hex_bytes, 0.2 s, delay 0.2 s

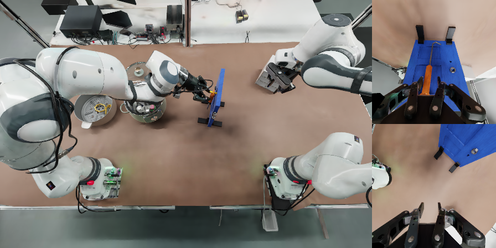R 438 655 436, 0 100 0, -51 0 86, 40. L 118 695 423, 77 63 -12, 15 1 99, 44. Camera 935, -1 94 35, 100 1 0

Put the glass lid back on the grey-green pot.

80080080080080080087E9868EA6DC80B8D98537C4
